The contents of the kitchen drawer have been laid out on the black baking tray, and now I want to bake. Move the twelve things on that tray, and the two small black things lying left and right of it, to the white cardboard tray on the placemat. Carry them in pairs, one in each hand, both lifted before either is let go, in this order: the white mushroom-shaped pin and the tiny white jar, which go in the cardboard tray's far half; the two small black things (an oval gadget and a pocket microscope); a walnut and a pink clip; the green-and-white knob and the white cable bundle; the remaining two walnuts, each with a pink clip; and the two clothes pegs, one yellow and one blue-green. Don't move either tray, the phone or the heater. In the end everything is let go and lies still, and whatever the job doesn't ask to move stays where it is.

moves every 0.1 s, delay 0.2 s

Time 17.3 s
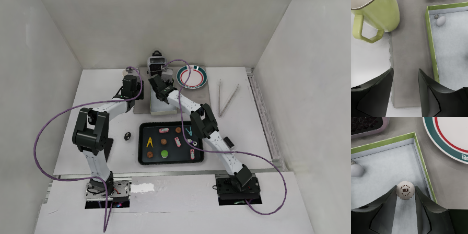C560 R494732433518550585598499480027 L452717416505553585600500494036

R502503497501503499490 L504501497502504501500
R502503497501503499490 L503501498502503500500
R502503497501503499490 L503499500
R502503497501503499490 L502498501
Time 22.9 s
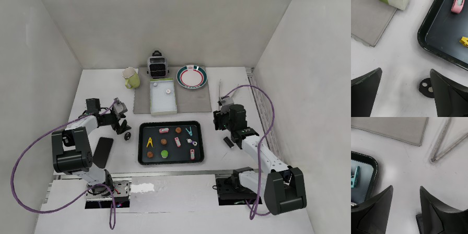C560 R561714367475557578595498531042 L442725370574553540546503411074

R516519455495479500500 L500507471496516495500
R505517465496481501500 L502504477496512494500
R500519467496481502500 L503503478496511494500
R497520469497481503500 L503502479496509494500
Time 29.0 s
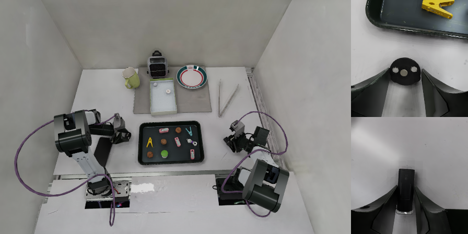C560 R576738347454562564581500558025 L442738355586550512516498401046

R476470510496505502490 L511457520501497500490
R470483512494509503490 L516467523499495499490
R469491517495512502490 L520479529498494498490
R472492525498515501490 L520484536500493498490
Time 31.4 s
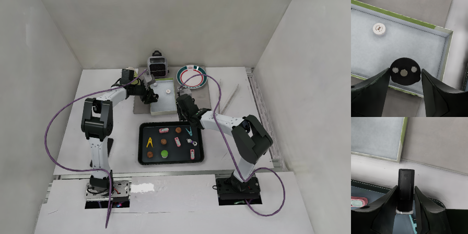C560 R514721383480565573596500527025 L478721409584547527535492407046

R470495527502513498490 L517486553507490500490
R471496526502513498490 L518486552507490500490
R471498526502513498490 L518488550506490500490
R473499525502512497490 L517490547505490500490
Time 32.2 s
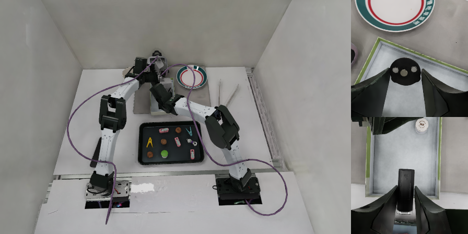C560 R490719398490564576599502511025 L492720433582544536542496409046

R498527508501504496490 L499523516500494502490
R500523507502504497490 L499516515503495501490
R500515508504503499490 L497507516505495500490
R499509509506503500490 L497500516507495500490
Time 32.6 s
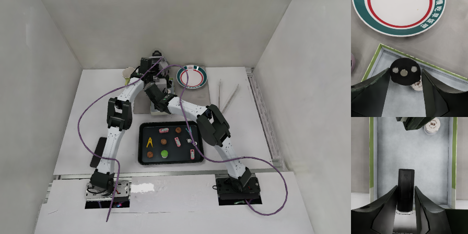C560 R485726402493566575600500509025 L497727438582546536543494410046

R499508509506503500490 L497498517508495500490
R501511507505503499490 L497501516508495500490
R502514506504503498490 L497504515507495500490
R503516505503503498490 L497506515507495500490
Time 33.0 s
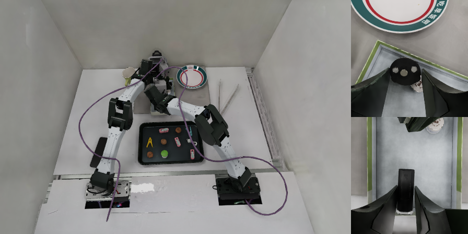C560 R484729402493566575600500509025 L497731439581546535543493410046

R503517504503503498490 L497504516507495500490
R504514504503503498490 L497504515507495500490
R504511504503503498490 L496503514506495501490
R503507505504503498490 L496503513505495501490
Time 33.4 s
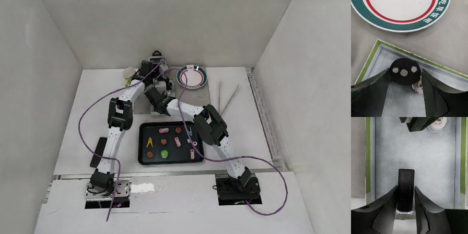C560 R484732402493566575600500509025 L497732439582546536543494410046

R503506505504503499490 L496502512505495501490
R503506505504503498490 L496502512505495501490
R504507504503503498490 L496502512505495501490
R503505504503503498490 L496501510504496501490
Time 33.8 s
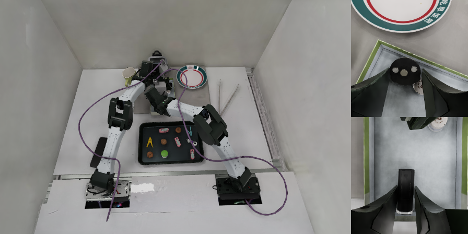C560 R484733403493565575600500509025 L497733440582545537543495410046

R502504503 L498499508503497500490
R502501502 L499496507503498500490
L500496505
L500497503
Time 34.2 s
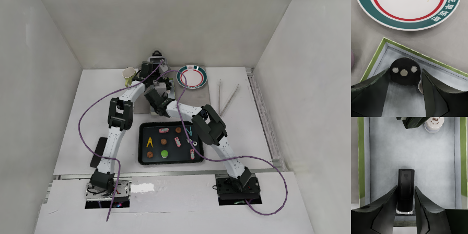C560 R484734404496564577600498506025 L496734441579545540546497411046

L501497501
L501497501
L501495501
L501495501
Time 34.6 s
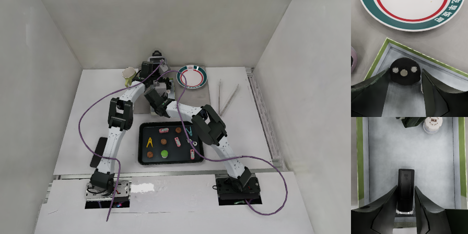C560 R485734404497563578600498506025 L496734442579545541547498412046

L501495501
L501495501
L501496500
L501498499
hold
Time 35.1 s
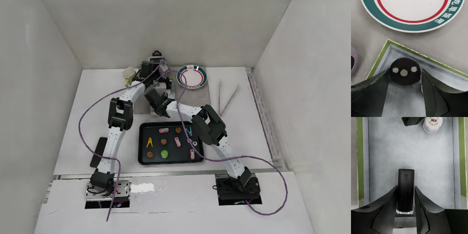C560 R485734404497563578600498506025 L496734443579545542547499412046

hold
R500499499499499500522 L500499499500501500514
R500499499499499500522 L500499499500501500510
R500499499499499500521 L500499499500501500509
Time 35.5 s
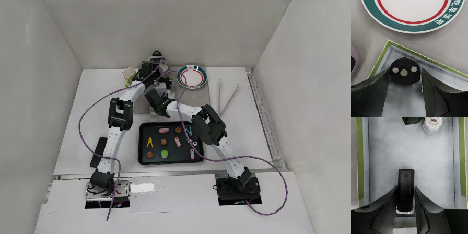C560 R485734404497563578600498506025 L496733443579545542547499412046

hold
hold
hold
hold
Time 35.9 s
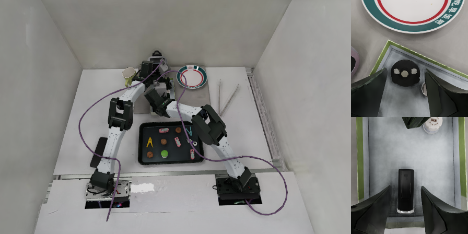C560 R485734404497563578600498506046 L496733443579545542547499412056

R499485500 L500487499
R500470500 L500475499
R500454500 L500462495500499500500
R497439501502499503500 L501455491
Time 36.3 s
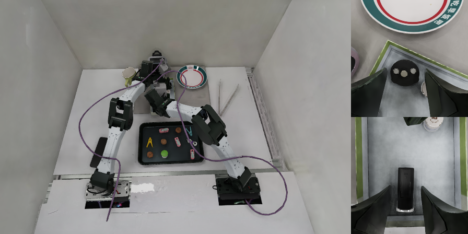C560 R485735403497565576600497506046 L496732443579545541547498412056

R501437491502497504500 L500454481498497501500
R506443479501495504500 L501444475499495502500
R512461467500494503500 L500441469500493502500
R515481458498493500500 L500441468502491502500
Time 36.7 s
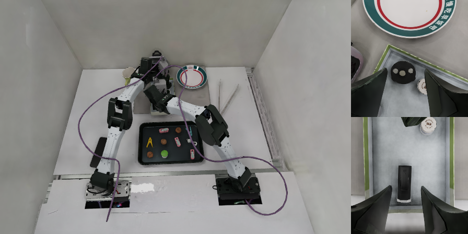C560 R486725402496566575600497507046 L496726440579546540547496412056

R514496455498492499500 L497456463502490502500
R510500457499492501500 L493471463503489502500
R509497459500492502500 L488484462503488502500
R507492462501492504500 L487489464504488502500
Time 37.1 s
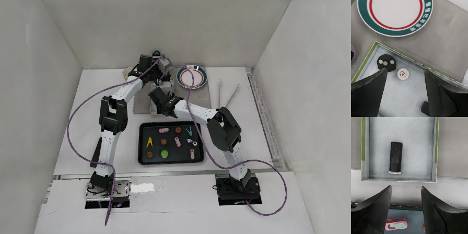C560 R493720388494569572599496513046 L497713428576550542551495414056

R506488464502492505500 L487489466505488502500
R506490464502492505500 L487486467506488502500
R507493463501492504500 L487485467506488501500
R507495462501492503500 L487486465506489501500
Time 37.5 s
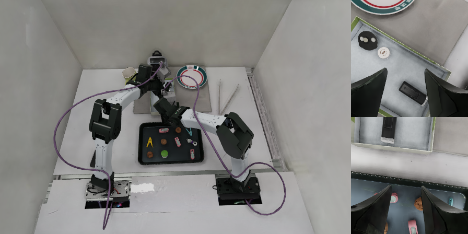C560 R498722374489571569598496519046 L493715413571554545557494418056

R508497462500492503500 L488488464505489501500
R509498461500493503500 L487491464505489501500
R509501462500493503500 L486493464504488501500
R509504462500494503500 L485495463504488501500
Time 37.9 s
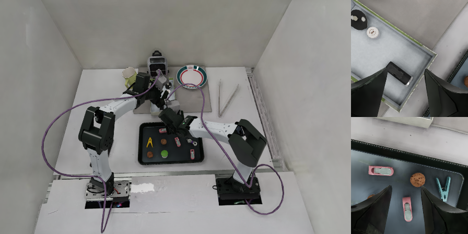C560 R503723361484573567596496527046 L490714400566556549562496422056

R507511467499494503500 L485496463504487501500
R505516473499495503500 L485497463504488501500
R500511485500497503500 L485498463503487501500
R495504494501499504500 L484499463503487501500
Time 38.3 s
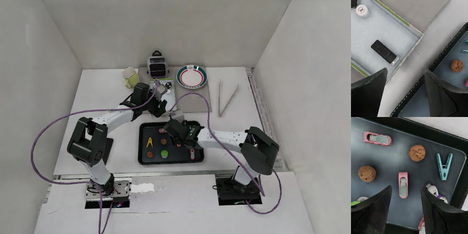C560 R509726349480574564594496534046 L487715386561558553567497426056

R491496500502500505500 L483500463502487501500
R491494502502500505500 L483501462502487501500
R492495501502500504500 L482503462501487501500
R493496501501500504500 L481506460500487502500
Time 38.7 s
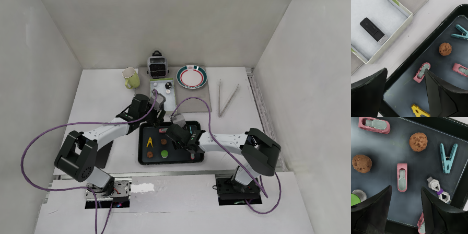C560 R510729346479575563593496536046 L485715373557560556571498430056

R494496501501500503500 L480509459499486503500
R497497501 L478512458498486503500
R498498500 L477514457497485504500
L475516457497485504500
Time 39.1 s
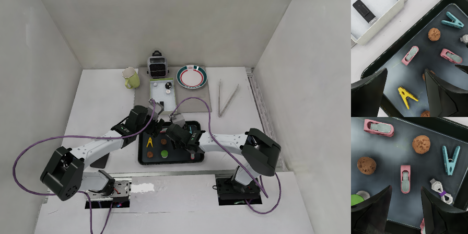C560 R508728346477574563593498536046 L483714361554559560575499433056

L475518458497485504500
L474520458497484505500
L475519473497486505500
L476521477497486505500
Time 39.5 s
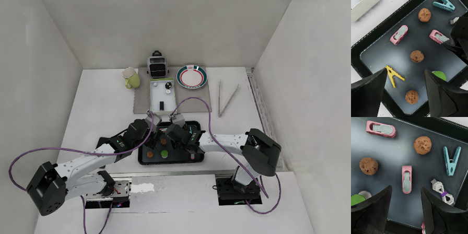C560 R508728346477574564593499536046 L480715344550560562578499438056

L475523481498486505500
L476525479498486505500
L480520484499489504500
L481518492500488504500
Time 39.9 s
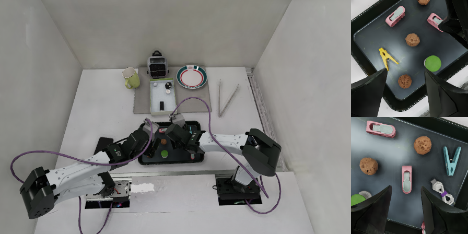C560 R508728346477574564593499536046 L478718335546563563582498442056

L482520496500489504500
L482522497500489504500
L483522496501491504500
L484519498501491503500
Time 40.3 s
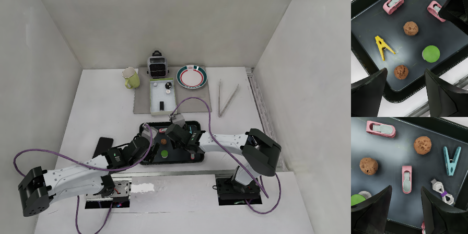C560 R508728346477574564593499536046 L476721331542564564584498446056

L485518498502492503500
L486516500502492502500
L487515500502492502500
L489511502503492502500
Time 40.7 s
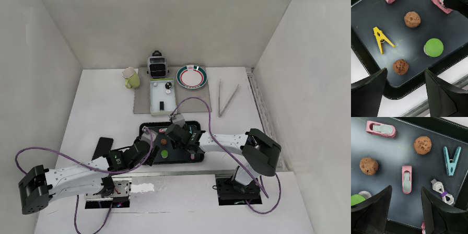C560 R508728346477574564593499536046 L475724329540566564585499448056

L490508504503493501500
L490508505503493502500
L489507505503494502500
L490507505503494502500
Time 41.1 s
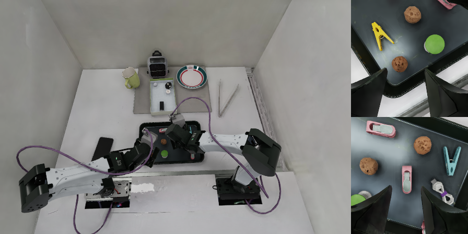C560 R508728346477574564593499536046 L475726328539567564586499449056

L489507505503494502500
L491506505503495501500
L494503504503496500500
L498499503502498499500
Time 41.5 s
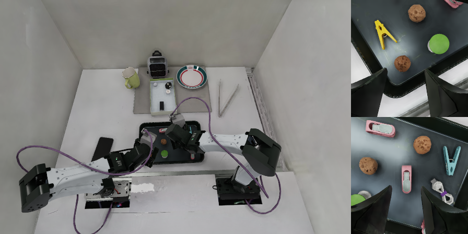C560 R508728346477574563593499536046 L473727328537567565587500451056

L501497502
L501497501
hold
hold
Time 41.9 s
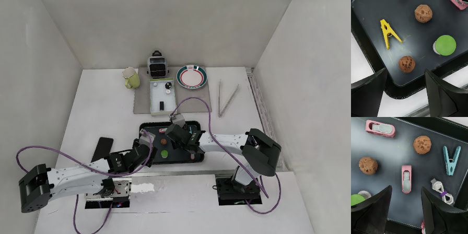C560 R508728346477574563593499536046 L472728329534565568589502454056

hold
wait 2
R499507503 L501509501
R498513504 L502515502
R498518505 L502519503
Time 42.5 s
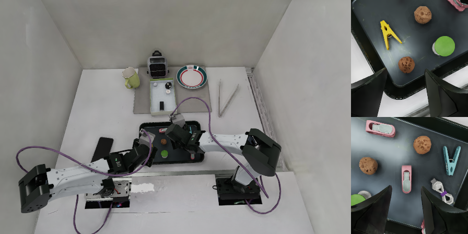C560 R508728346477574563593499536046 L472727329534565568589501454056

R499517504 L502515503
R501517504 L503511504
R502517502 L504508504
R503519502 L505508504
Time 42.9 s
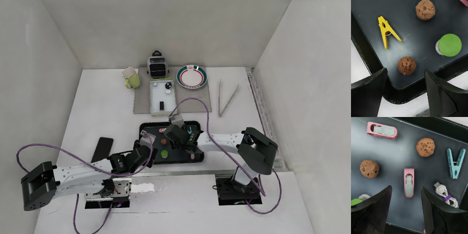C560 R506730347476573564593499536046 L472732329533566568589502454056

R505522501 L503510503
R506522501 L502511503
R506521501 L502510503
R506518501 L503507503
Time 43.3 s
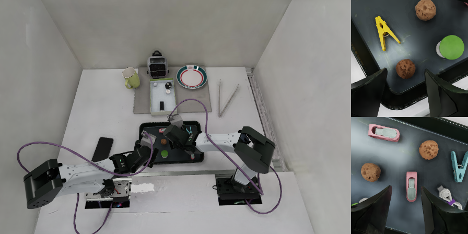C560 R505732348475573564593500536046 L472735330534565568589501455056

R507516501 L502505502
R507513501 L502502502
R508513500 L501502501
R508513499 L500503500
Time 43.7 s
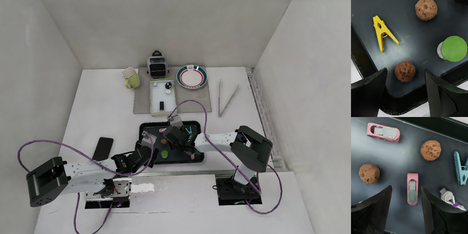C560 R504734348475572564593500536046 L473737331534565568589501455056

R508513499 L499503500
R508512499 L499503499
R504507500 L499502499
R501502500
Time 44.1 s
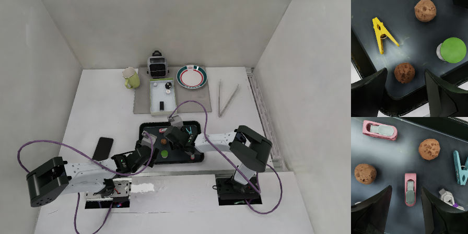C560 R506736348476573564593499536046 L473737331535565568589501454056

hold
hold
hold
hold
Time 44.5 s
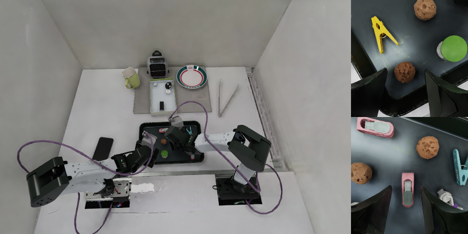C560 R506737348476574563593499536046 L473737331535565567588501453056

R500499500500500500460 L500500500500499500460
R500499500500500500460 L500500500500499500460
R500499500500500500467 L500500500500499500469
R500499500500500500484 L500500501500499500484
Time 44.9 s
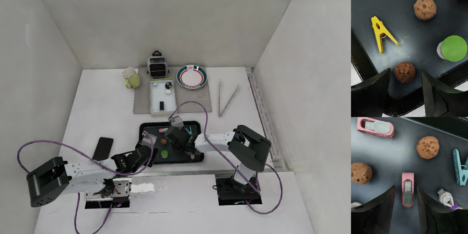C560 R506737348476574563593499536034 L473737331535565567588501453045

R500499500500500500484 L500500501500499500484
R500499500500500500484 L500500500500500500484
R500485500 L500485501
R500470500 L499470501
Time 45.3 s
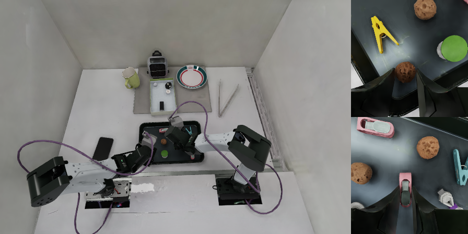C560 R506737348476574563593499536017 L473737331535565567588501453031

R500460507500494500490 L500459509500501500490
R496452516501487502490 L503452518501503499490
R495461519501486502490 L500465529500505502490
R496474515500486501490 L499480533498509504490
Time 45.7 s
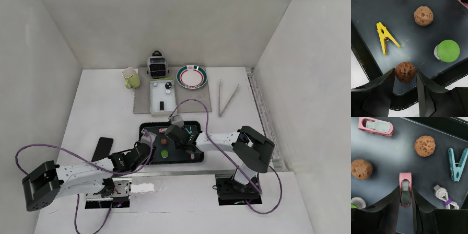C560 R507732348476574562592498538017 L473730333536564568589500454031

R495485508500487499490 L501490537498512504490
R494488507500488500490 L507490540499514502490
R493486510501489501490 L513487543501516499490
R492484513501490502490 L517480547504516496490
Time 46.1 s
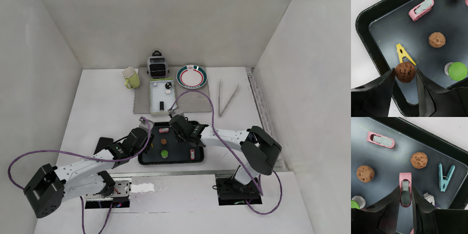C560 R508727353469575559588498548017 L470726343532567566589502455031

R490484514501491503490 L519476551506515494490
R490485514501491503490 L519477552506515494490
R491488513501491502490 L519478551506515495490
R491490513501490502490 L518478552506515495490
